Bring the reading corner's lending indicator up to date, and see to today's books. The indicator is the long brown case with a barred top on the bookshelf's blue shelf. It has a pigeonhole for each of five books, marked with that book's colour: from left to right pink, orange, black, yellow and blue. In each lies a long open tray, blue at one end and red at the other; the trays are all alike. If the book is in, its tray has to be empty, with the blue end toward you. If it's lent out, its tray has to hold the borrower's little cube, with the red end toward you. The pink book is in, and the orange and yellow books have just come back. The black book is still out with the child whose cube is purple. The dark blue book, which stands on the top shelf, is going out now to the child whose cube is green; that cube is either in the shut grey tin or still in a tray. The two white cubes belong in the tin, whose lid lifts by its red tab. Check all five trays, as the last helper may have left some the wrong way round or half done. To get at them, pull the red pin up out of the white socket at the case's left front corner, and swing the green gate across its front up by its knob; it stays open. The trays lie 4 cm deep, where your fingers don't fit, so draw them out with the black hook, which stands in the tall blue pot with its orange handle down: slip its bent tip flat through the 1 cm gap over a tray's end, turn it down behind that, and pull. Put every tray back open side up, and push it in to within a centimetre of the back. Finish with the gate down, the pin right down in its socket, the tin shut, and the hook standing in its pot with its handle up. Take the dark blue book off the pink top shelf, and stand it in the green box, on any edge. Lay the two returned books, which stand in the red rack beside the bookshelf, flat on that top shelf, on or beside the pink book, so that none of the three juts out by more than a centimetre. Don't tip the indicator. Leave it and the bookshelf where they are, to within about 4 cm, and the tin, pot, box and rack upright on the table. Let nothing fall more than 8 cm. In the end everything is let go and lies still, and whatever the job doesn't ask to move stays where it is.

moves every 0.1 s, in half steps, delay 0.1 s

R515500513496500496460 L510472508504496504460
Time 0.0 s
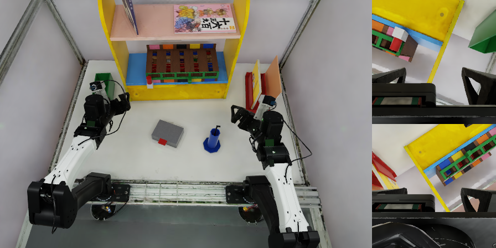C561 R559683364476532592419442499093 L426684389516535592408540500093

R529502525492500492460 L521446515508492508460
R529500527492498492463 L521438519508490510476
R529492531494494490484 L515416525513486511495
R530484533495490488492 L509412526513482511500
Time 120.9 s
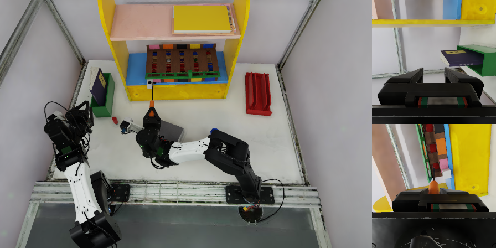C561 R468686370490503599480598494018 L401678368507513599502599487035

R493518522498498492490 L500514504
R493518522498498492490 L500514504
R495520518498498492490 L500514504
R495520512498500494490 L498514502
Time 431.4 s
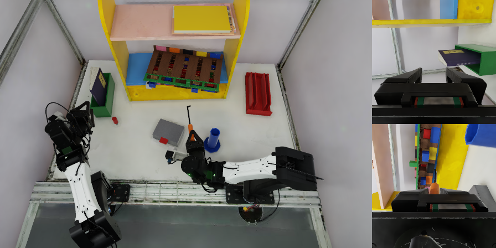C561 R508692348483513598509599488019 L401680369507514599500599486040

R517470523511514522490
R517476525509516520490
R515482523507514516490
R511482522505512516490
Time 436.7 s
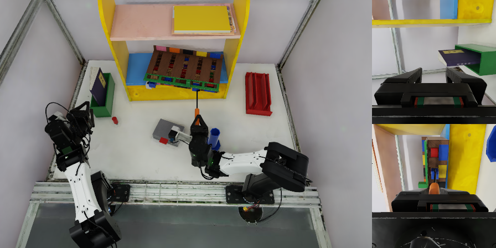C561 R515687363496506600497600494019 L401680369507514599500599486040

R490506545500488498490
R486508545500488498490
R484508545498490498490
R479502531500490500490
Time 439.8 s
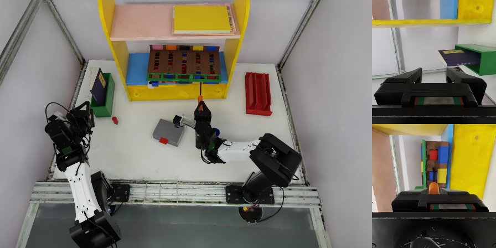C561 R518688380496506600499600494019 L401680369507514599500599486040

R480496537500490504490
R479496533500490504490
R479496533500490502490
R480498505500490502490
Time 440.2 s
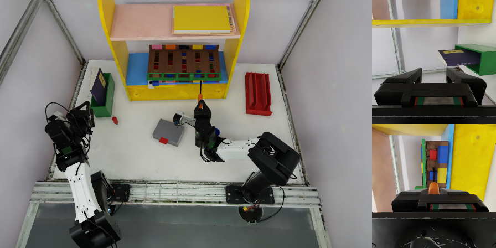C561 R518688382496506600498600494019 L401680369507514599500599486040

R481498471500490502490
R486498447500490502490
R495500430500490502490
R530502449498490502490
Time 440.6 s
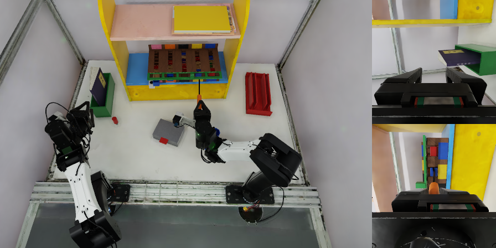C561 R517687378492506600498600494019 L401680369507514599500599486040

R561508473498488500490
R576512491496484498490
R568514497496480496490
R530516497494478494490
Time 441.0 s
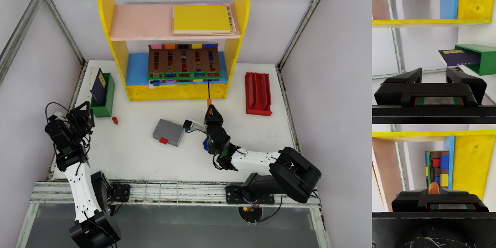C561 R530686373491503600495600496019 L401680369507514599500599486040

R510520500494474494490
R504524504492476492490
R502524504492478492490
R492518510494482494490
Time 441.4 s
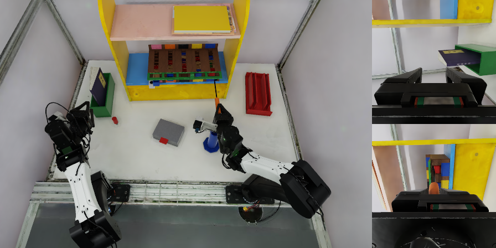C561 R537685374486503599495600496019 L401680369507514599500599486040

R481518515494484496490
R479520519494486496490
R481512517496490496490
R483498517500490500490
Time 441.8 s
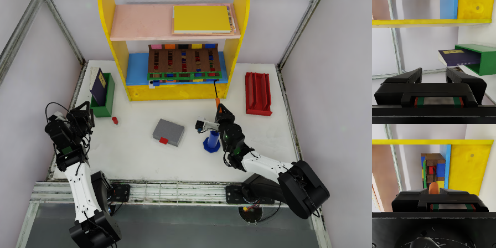C561 R538689376483508598498600492019 L401680369507514599500599486040

R483486521504492502490
R483484525504492504490
R483484523506492504490
R483482517506492504490
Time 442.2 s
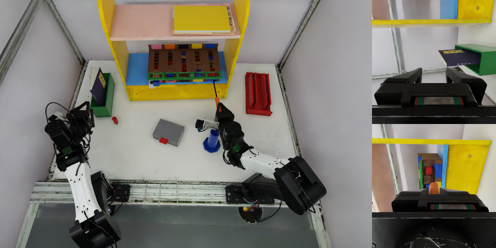C561 R538690379482509598499600491019 L401680369507514599500599486040

R482482511506492504490
R482480507506494504490
R484482507504494504490
R484484507504494502490
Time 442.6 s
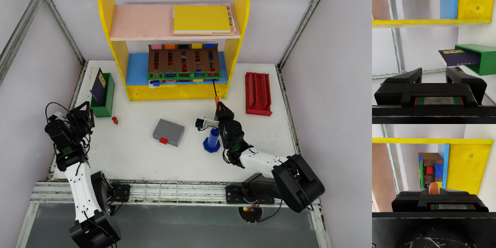C561 R538690380482508598499600491019 L401680369507514599500599486040

R484486507504494502490
R484486507504494502490
R486488507504494502490
R484488507502494502490
R484488505502494502490
R486488507502494502490
R486490505502494502490
R486490505502494502490
R486490505502494502490
R486490505502494502490
R486490505502494502490
R488492505
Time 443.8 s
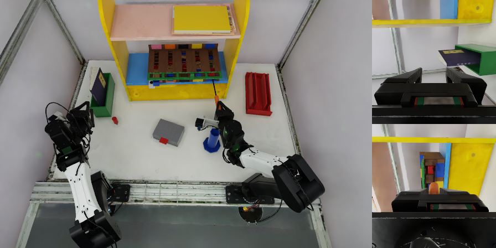C561 R537689380481507598499600492019 L401680369507514599500599486040

R490494504
R494498502
hold
hold
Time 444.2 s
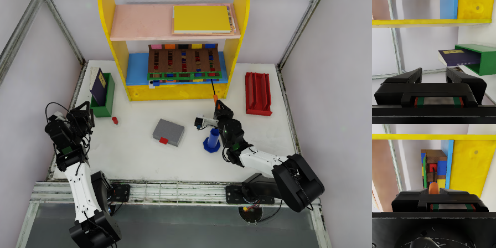C561 R536688380479507598498600493019 L401680369507514599500599486040

hold
R496500508
R497502514
R497500520
R499498522
R499494522
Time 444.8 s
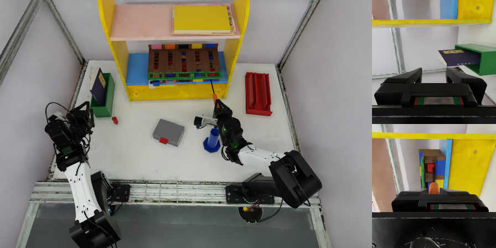C561 R536689383479508597499600491019 L401680369507514599500599486040

R497494522
R497494526
R497494530
R499494524
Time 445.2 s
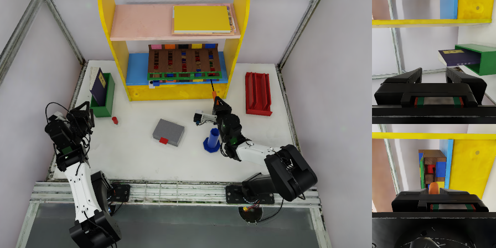C561 R535689387479508597499600492019 L401680369507514599500599486040

R499494520
R499494516
R499496518
R501496516
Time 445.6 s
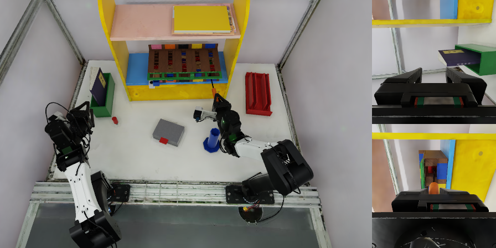C561 R535689390479508597498600492019 L401680369507514599500599486040

R501496516
R501498518
R501498518
R501500512
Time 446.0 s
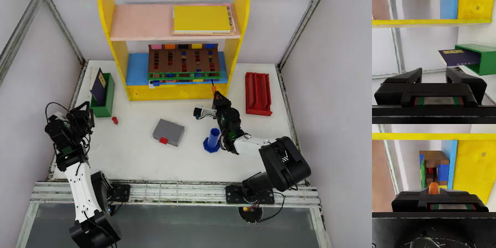C561 R535688393479507597498600492019 L401680369507514599500599486040

R500500506
R500500504
R500500504
R502500504
R502500504
R500500504
R500500504
R502500504
R500500504
R500500504
R502500504
R502500504
R500500504
R500500504
R503498484
R508498464
R511500443
R515504427
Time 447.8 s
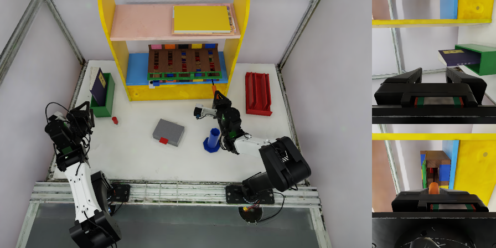C561 R536687391478506597497600494019 L401680369507514599500599486040

R510514419
R510522415494502496490
R489528430492504496490
R470530447492506494490
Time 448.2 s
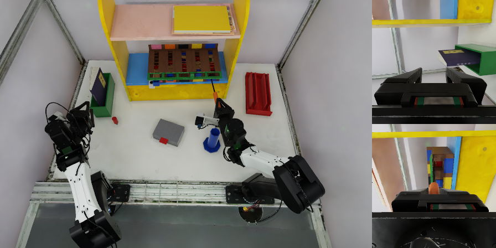C561 R536684379476502597496600497019 L401680369507514599500599486040

R449532472490508494490
R445526487492510496490
R466514500496512498490
R476498509500514504490
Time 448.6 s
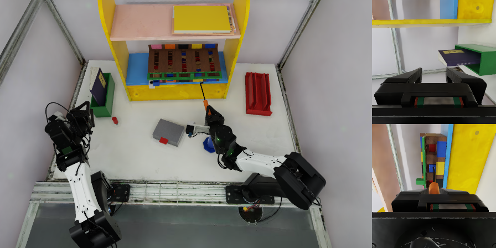C561 R525689374473508596501600492019 L401680369507514599500599486040

R480490511502512506490
R480492511502508506490
R491494514502506506490
R501496518502506506490
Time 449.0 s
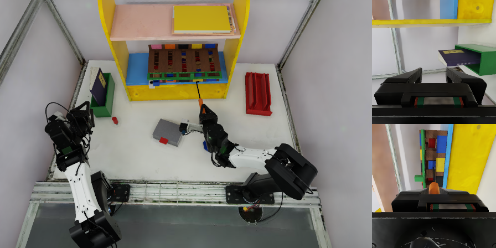C561 R520688376476508597501600492019 L401680369507514599500599486040

R503496520502506506490
R503496518502504504490
R503496518
R503496518
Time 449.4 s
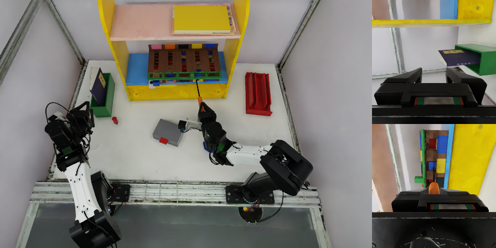C561 R520688378478507597500600493019 L401680369507514599500599486040

R503496518
R501498516
R500500510
R498500506
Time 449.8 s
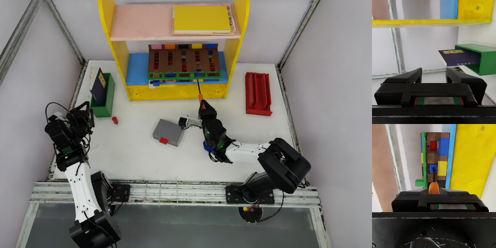C561 R520688381479507598499600493019 L401680369507514599500599486040

hold
hold
hold
hold
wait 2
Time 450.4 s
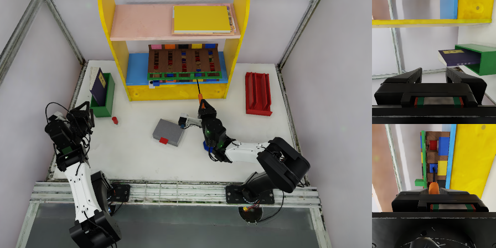C561 R520688381479506597499600493019 L401680369507514599500599486040

hold
R500500506
R499502512
R497502518
R495502520
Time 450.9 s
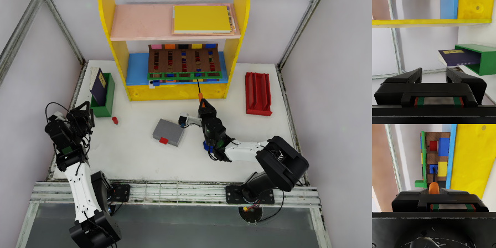C561 R520688383479506598499600493019 L401680369507514599500599486040

R495500524
R497500528
R497498532
R498500534
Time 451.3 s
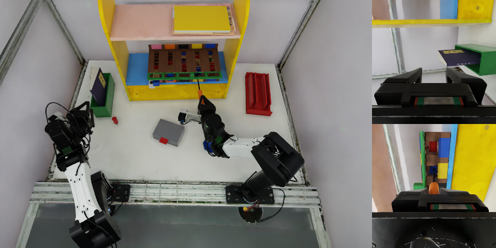C561 R520688387480506598499600493019 L401680369507514599500599486040

R495500532
R495502530
R495502516
R494502506
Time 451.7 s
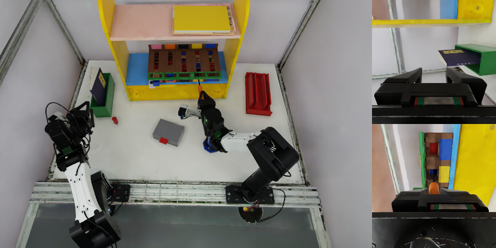C561 R520688393480506598498600493019 L401680369507514599500599486040

R499500482
R502500460
R505500436
R510500419
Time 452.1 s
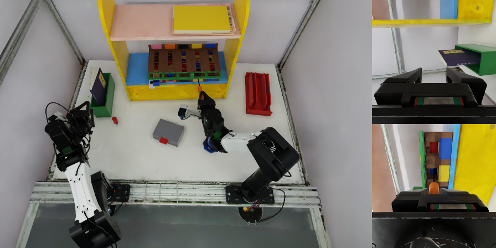C561 R520688391479506598498600493019 L401680369507514599500599486040

R510502411
R512510407
R511518433494504496490
R488520457494508496490
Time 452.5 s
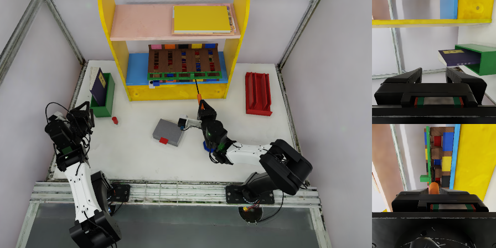C561 R518685377475503597496600496019 L401680369507514599500599486040

R461522476494508494490
R435524481494508494490
R421512488496506496490
R452504494498510500490
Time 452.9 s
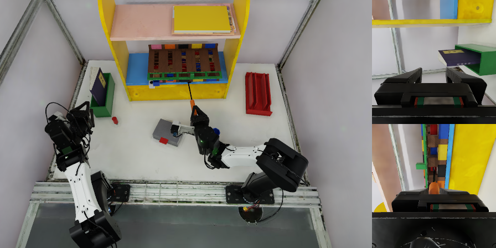C561 R512688373475505597498600494019 L401680369507514599500599486040

R454500494498510500490
R448504492498510500490
R454508492498506498490
R450512492496504496490
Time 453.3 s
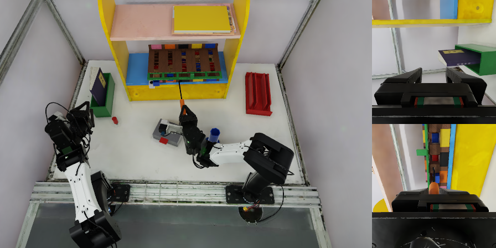C561 R499686373476504597496600495019 L401680369507514599500599486040

R456514492496506494490
R456510494498506494490
R466514504496504494490
R483518517496504492490
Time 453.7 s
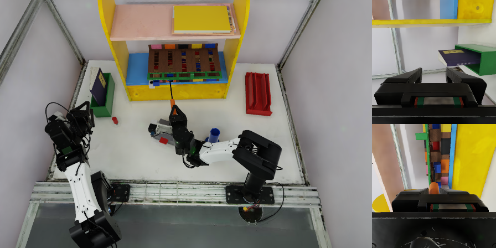C561 R491686373476504597495600495019 L401680369507514599500599486040

R491516516496504492490
R497516518496504492490
R501518520496502492490
R503518522496502492490
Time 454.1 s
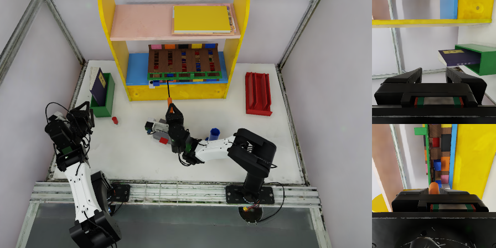C561 R488686375478504597495600495019 L401680369507514599500599486040

R503518516496502492490
R499516512496500492490
R497516512496498492490
R499516516496498492490
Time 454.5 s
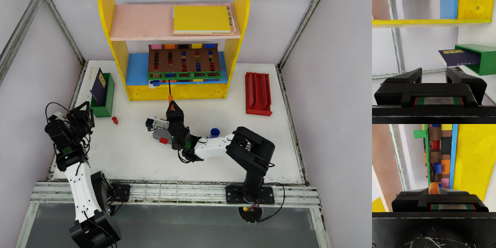C561 R488686378479504598495600495019 L401680369507514599500599486040

R499518516496498492490
R498518510496500492490
R498518504496498490490
R498518500496498492490
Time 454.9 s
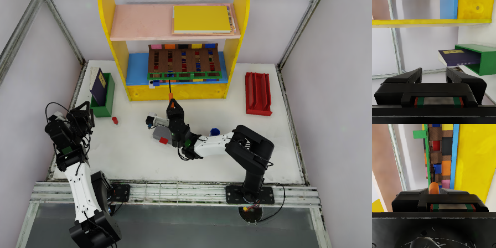C561 R488686380479504598494600495019 L401680369507514599500599486040

R500518498496500492490
R500518498496500490490
R500518498496500492490
R500518498496500492490
R500518498496500492490
R500516498496500492490
R500518498496500492490
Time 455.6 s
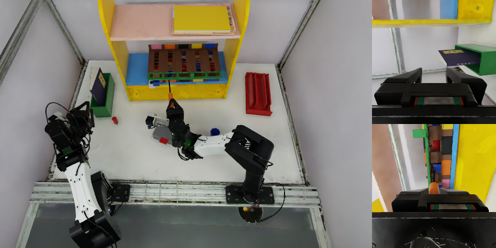C561 R488686381478504598494600495019 L401680369507514599500599486040

R500516498496500492490
R500514498498500492490
R500514498498500492490
R500514498498500494490
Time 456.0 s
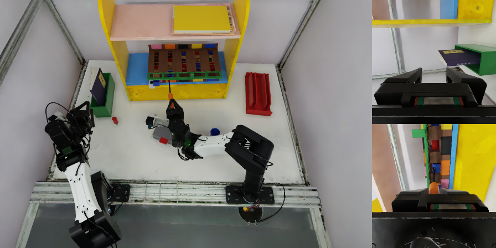C561 R488686381479504598495600494019 L401680369507514599500599486040

R500512498498500494490
R500510498498500494490
R500510498498500494490
R500510498498500494490
R500510498498500494490
R500510498498500494490
R500510498498500494490
R500508498
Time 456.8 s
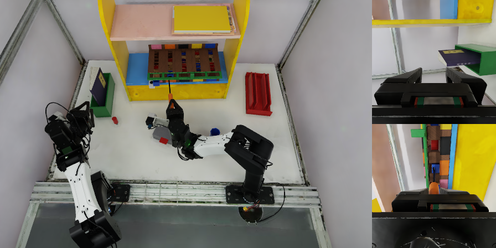C561 R488687381479505598496600494019 L401680369507514599500599486040

R502506498
R502504500
hold
hold
